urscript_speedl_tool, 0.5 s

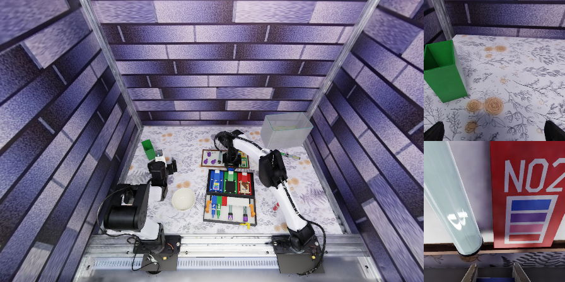R 111 861 517, 0 99 -14, 100 -1 -8, 32. L -263 785 522, -18 34 92, 98 4 17, 94. Camera 886, 0 76 65, 100 0 0

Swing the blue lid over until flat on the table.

speedl(in_tool([0.002, 0.005, 0.001, -0.02, 0.01, 0.00]), a=5) # right
rq_move(173) # right
speedl(in_tool([0.000, 0.000, 0.000, 0.00, 0.00, 0.00]), a=5) # left
rq_move(0) # left
